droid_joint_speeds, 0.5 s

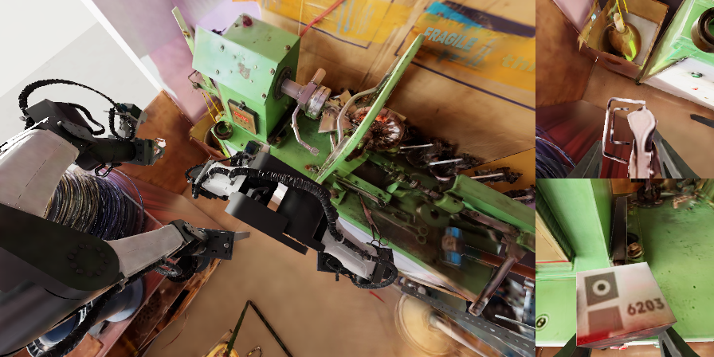R joints 67 138 91 -55 61 106, 286 80 116, 77 -42 -48, -50 -86 -5, 56. L joints 44 80 52 -43 20 45, 252 389 207, 46 -4 -89, -9 -100 0, 50. Camera 57 -2 666, 28 8 -96, 10 -99 -5

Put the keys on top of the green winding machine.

[0.00, 0.02, 0.00, 0.03, 0.00, 0.00, 0.46, 0.00, 0.00, 0.00, 0.00, 0.00, 0.00, 0.54]
